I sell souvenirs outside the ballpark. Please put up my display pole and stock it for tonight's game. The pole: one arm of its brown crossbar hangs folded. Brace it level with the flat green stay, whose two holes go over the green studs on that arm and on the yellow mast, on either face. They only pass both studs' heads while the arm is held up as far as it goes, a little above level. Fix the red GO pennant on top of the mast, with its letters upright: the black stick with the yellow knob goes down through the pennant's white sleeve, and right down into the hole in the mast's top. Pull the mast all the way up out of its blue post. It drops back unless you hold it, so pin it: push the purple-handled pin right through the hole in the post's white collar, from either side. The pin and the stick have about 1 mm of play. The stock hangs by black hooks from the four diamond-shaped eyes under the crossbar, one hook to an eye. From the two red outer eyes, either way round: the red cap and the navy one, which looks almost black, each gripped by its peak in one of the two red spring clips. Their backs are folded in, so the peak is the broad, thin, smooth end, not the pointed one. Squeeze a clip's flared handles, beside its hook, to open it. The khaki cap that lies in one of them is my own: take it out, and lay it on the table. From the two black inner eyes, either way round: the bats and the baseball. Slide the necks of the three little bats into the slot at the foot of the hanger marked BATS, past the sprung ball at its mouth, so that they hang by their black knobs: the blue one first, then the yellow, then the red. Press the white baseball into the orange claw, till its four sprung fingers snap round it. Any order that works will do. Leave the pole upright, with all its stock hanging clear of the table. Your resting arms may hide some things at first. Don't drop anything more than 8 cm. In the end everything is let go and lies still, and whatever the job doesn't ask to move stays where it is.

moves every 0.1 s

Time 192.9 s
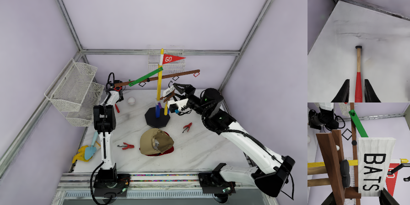C551 R525614367431502572505400507057 L422707426461580545587517546024

L498501500
hold
hold
hold
hold
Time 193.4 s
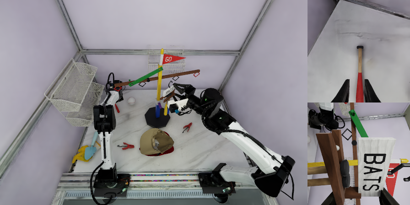C551 R525614367431502572505400507057 L421707426460580544587517547024

hold
hold
hold
hold
hold
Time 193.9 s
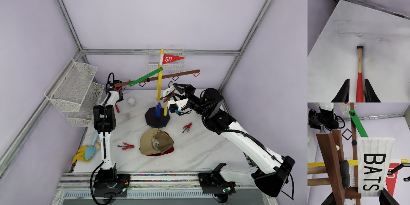C551 R525614367431502572505400507057 L421707426460580544587517547024

hold
hold
hold
hold
hold
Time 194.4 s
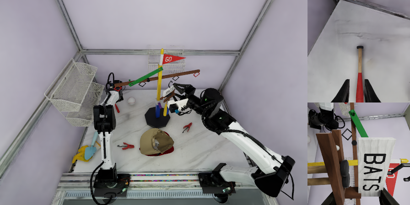C551 R525614367431502572505400507057 L421707426460580544587517547024

hold
hold
hold
hold
hold
hold
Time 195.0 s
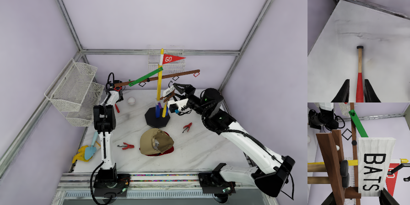C551 R525614367431502572505400507057 L421707426460580544587517547024

hold
hold
hold
hold
hold
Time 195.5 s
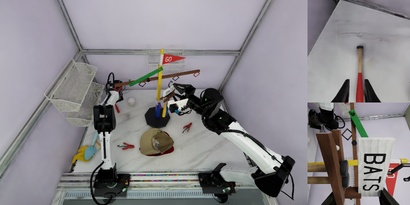C551 R525614367431502572505400507057 L421707426460580544587517547024

L500514504501502499500
L500529509502504498500
L501535510502505498500
L496539512501505499500
L491534515500504499500
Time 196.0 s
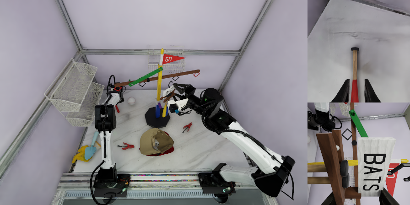C551 R525614367431502572505400507057 L421715429462580547588515545024

L490526514
L491521511501502499500
L493512504500500500500
L495507499499498501500
L496505498499498501492
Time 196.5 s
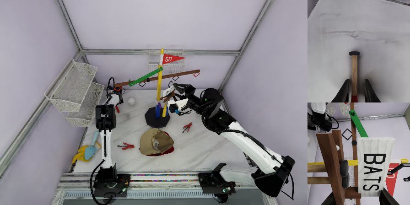C551 R525614367431502572505400507057 L419721431462580546588515545023

L496506497498499501492
L497506497498499500487
L497506497499499500489
L497506498499499500491
L497506498499499500493
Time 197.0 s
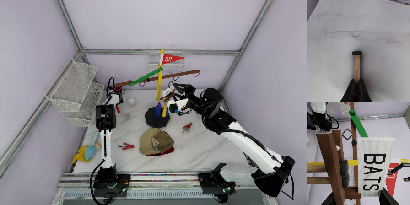C551 R525614367431502572505400507057 L418721431462580546588516546008

L497506498499499500495
L498506498499499500495
L498492493497499500493
L498479488495499500493
L498467493497500500493
L499456501501500500493
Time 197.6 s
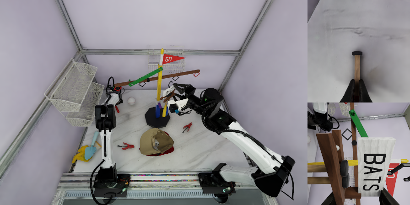C551 R525614367431502572505400507057 L418719429462582542587518546008

L500459504504500500493
L501467504504500500493
L501477499
L501477500
L501476502504501501493
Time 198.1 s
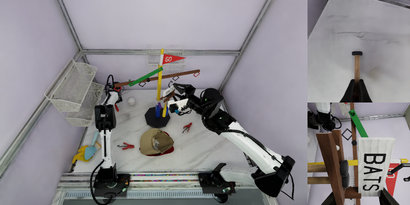C551 R525614367431502572505400507057 L417716429462583541587518546008

L501476503504501501493
L501476504504501501493
L501478503504501501493
L501482503503501500493
L501490502
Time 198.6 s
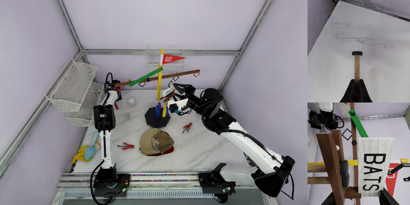C551 R525614367431502572505400507057 L417709430461581545587516547008

hold
L501505499
L501507498
L501506499
L501506499
L501506499
L501506500
L501505500
L501505500
L501505500
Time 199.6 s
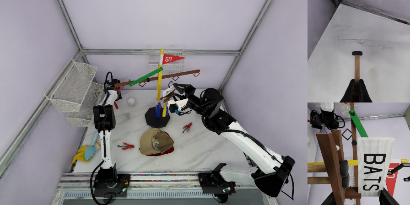C551 R525614367431502572505400507057 L418708430462581545587516546008

L501505500
L501505500
L500505500
L500505500
L500504500
R488496498501499502490 L511496494504502500494
R475492495501498504490 L522487488509505501494
R464487494501498506490 L530475483513508500494
R471488499501499506490 L528457497517508501494
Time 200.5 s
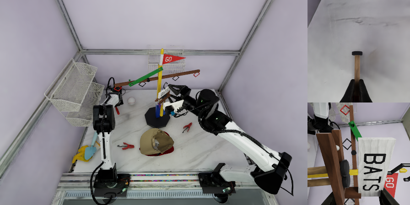C551 R517613364427500568506400507057 L422714421464583543589517542008

R474489502500500505490 L524441502524508500494
R474490501500500505490 L518442494526507500494
R466490498500498504490 L518452478523508500494
R472493499499499504490 L514459486520507500494
R473495500499499503490 L517457490522508500494
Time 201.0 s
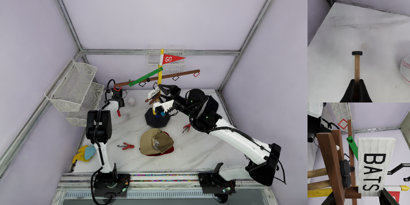C551 R506612362424498565507400506057 L429703413469573561593509536008

R471495500499498503490 L519457487523508500494
R465493498499497504490 L521457476522509500494
R471495499499498504490 L517458484520508500494
R471496499498498503490 L517455486522508500494
R470496498498498503490 L517458482523508500494
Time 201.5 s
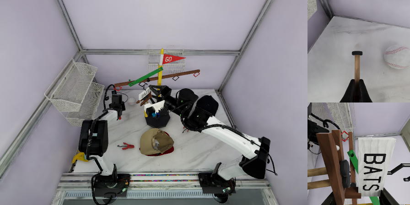C551 R494612361421498561508401507057 L434695403475561575596504529008

R463494497499496503490 L520461472522509500494
R471498497498497502490 L517463481519508500494
R483503501498499500490 L517459483521508499494
R494506504499500499490 L518460479522509499494
R497507505499500498490 L521463469522510499494
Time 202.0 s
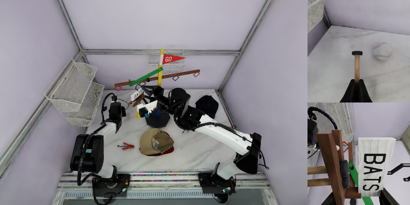C551 R487612359418498558508401507057 L440688391483548586598499520008

R497507504 L517466479519508500494
R497507503 L517463480520508500494
R496506503 L518464476521509500494
R496507503 L520466466522510499494
R496506503 L516468477518508499494
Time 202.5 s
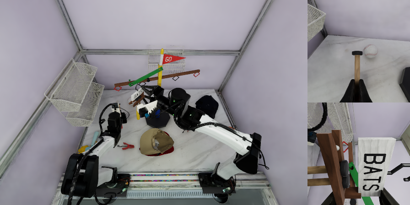C551 R487612359418498558508401507057 L445682379491532594599497510008

R496507503 L516466478518508499494
R496506503 L517467474518508500494
R497505502 L520470464519509500494
R499502501 L519470461519508500494
R500498500 L517472460518507501494
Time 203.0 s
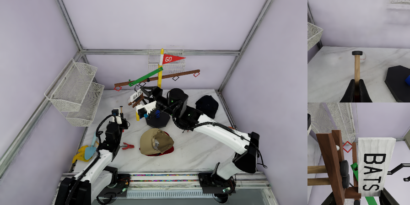C551 R486614360418500558506401509057 L452673367502514599600496499008

R501496500 L512478465515505501494
R501497500 L511479466515504502494
L511481466514503502494
L512484467513504502494
L512482467513504502494
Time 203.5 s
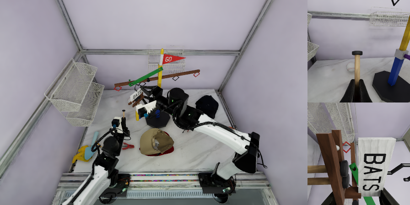C551 R486613360418500558506401508057 L459663353512492599599498488008

L511480467514503502494
L514481467514504502494
L506489478510501502494
L502484482509501500494
L501477482510502499494
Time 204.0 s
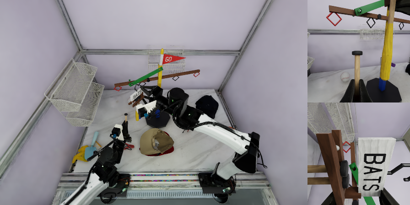C551 R486613360418500558506401508057 L465655343520478595598501480008

L507467476512506497494
L506468478511506497494
L504461481511506496494
L503455482512507495494
L505449481512510494494
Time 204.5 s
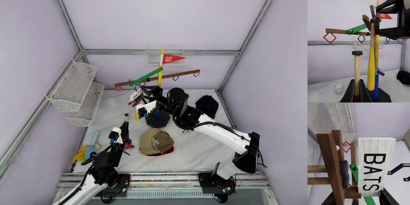C551 R486613360418500558506401508057 L468644337527467590596501471008

L507457483511510495494
L507459488512512495494
L507463493513512496494
L505463495514513495494
L505461491514514493494
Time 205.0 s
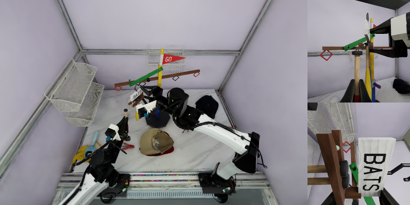C551 R486613360418500558506401508057 L469633337533458584593503465008

L506467487512514493494
L508475488509511494494
L508482493507508495494
L506488497505505496494
L504489499504503497494
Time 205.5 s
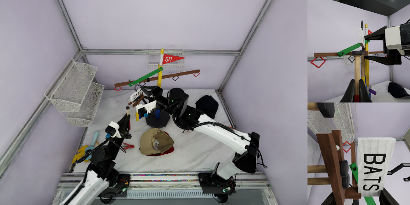C551 R486613360418500558506401508057 L472630338539454580591503458008

L503488497505503496494
L502488497505502496494
L502489498505502496494
L501489496504502496494
L499488494505502496494
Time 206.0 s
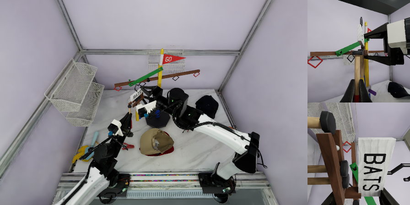C551 R486614360418500558506401508057 L474631340539455580591503458008

L498488493505502496494
L498488492505502496494
L499490493504502497494
L499490493504502497494
L499491494503502497494
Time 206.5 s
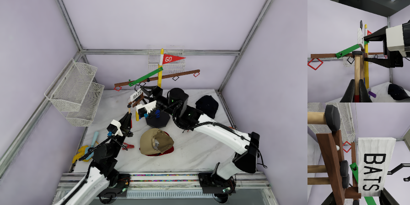C551 R486614360418500558506401508057 L474629340539453579590503457008

L499493495503501498494
L499495496
L499497497
L500499498
hold
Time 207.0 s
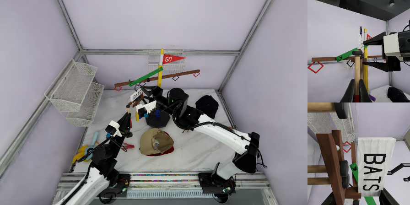C551 R486614360418500558506401508057 L473627338539450577590503457008

hold
L500502501
L499501501
L499501501
L500502502
L500502502
L500502502
L500502502
L500502502
L500502502
L500502502
L500502501
L501502501
L501502501
L501502504
L502502507499500500494
L503502509499500499494
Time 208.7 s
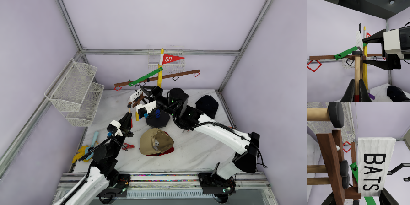C551 R486614360418500558506401508057 L474629340539452578590503456008

L502498506
L499494501502500497494
L497492498503500497494
L497492497503500497494
L497493497502500498494
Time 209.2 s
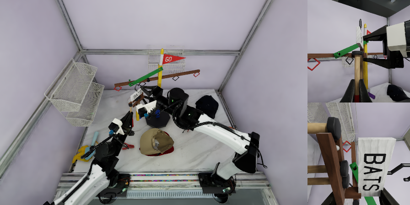C551 R486614360418500558506401508057 L475630341539453579590502456008

L498494498
L498494498
L498494498
L498494498
L498494498
L498495498
L498497499
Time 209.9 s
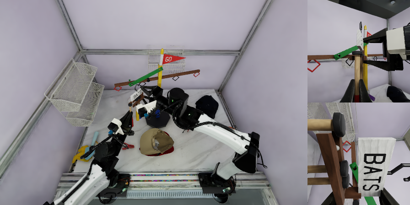C551 R486614360418500558506401508057 L475628341539451578590502456008

L499499499
hold
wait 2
L502499501501501499494
L503497502503502499494
L504499504
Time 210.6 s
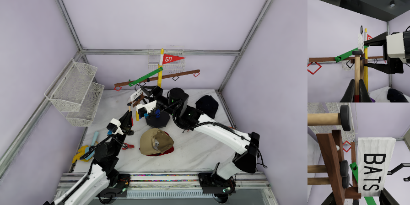C551 R486613360418500558506401508057 L474627341538449577590501457008

L506503506
L507504505
L507505505
L508507506
L508508506
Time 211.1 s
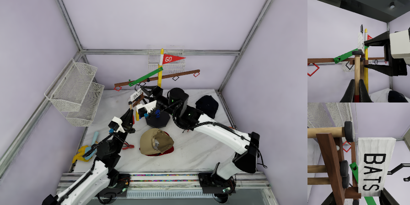C551 R486613360418500558506401508057 L476627344537448577590501457008

L508508507
L508507507
L508507507
L509507508
L508508509
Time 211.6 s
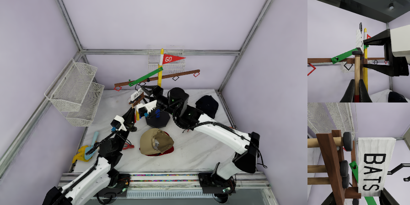C551 R486613361419500559506401508057 L478627346538447576590501456008

L508509509497500502494
L508509509497500502494
R498500497 L507509507497500503494
R498500497 L505509506497500503494
R498500497 L505509505496500503494
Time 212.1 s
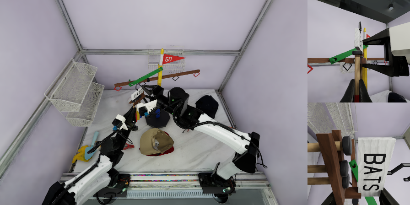C551 R487613362420500559506401508057 L479627347538446575590501455008

R498500497 L505509505496500503494
R498501497 L505509505496500503494
R498500497 L505510505496500503494
R498501497 L505510505496500503494
R498500497 L505510505497500503494
R498501497 L504509505497500503494
R498501497 L503509505497500503494
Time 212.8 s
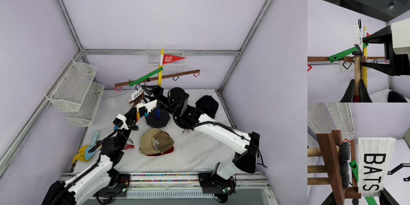C551 R486614361419500558506401508057 L479629348539448577590501455008

R498500498 L502506503
R502499502
R503498504 L499499498
R503498504 L499499499
R502498504
R503498504
R503498503
R502498503 L500499498
R502498503
R502498503
R502498502
R501498502
R501498501
R501498501
R501498501
R501498501 L500500500500500500518
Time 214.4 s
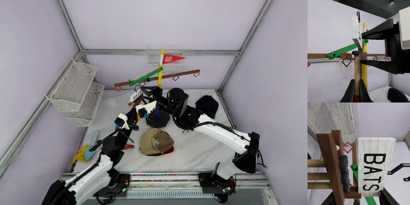C551 R486614360418501557505401509057 L480630348539450577590502456009

R501498501 L500500500500500500518
L500500500500500500514
hold
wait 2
L495512495498499501500
L492522491496498501500
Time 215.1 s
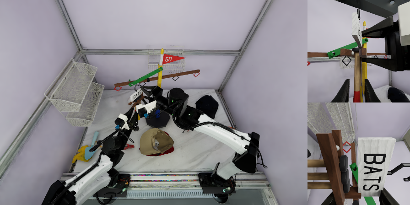C551 R486613360418500557506401508057 L480632348540451578590502456024

L490528489494498502500
L491522491495497501500
L493513492497498501500
L494507491499499500500
L495505492500500500500
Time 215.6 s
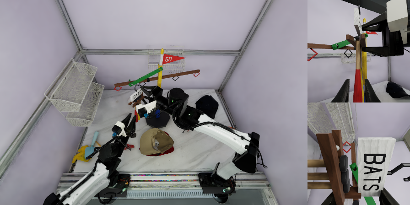C551 R486613360418500557506401508057 L476637342540452578590502456024

L496502492
L497502493500500499500
L497502493
L497502493501500499500
L496502494
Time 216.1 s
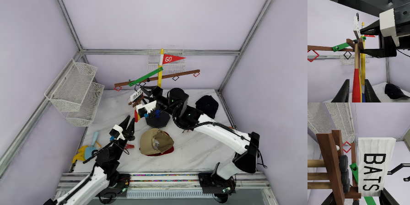C551 R486613360418500557506401508057 L475637338540450577589502455024

L497502497
L498501498
L499502500
L499502501
L498501501
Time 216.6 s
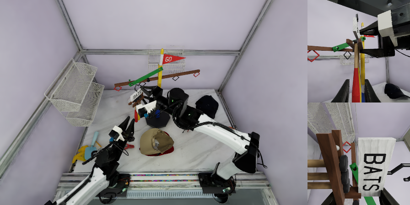C551 R486613360418500557506401508057 L475637338541450576589502454024

L498501501
L498501501
hold
hold
hold
